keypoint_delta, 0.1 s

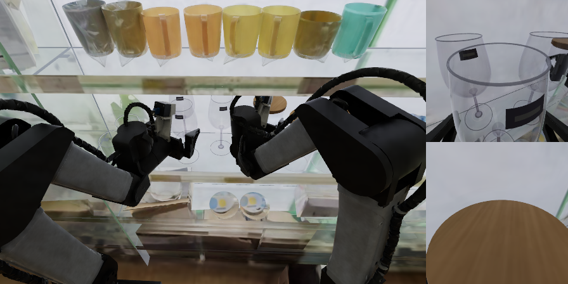R 153 406 528, 48 12 87, 87 2 -49, 93. L -92 398 472, 45 11 89, 89 0 -45, 93. Camera 513, -1 69 72, 100 1 0

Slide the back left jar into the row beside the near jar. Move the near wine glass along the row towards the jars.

R502504506506506501510501489 L504497507499495503498494501
